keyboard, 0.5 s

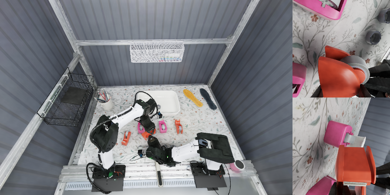R 17 809 309, -33 41 85, -31 -90 31, 9. L 14 774 342, 26 94 -23, 48 -33 -81, 46. Camera 886, -1 77 63, 100 1 0

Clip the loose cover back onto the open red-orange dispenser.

R> a1 r1 x9 L> x45
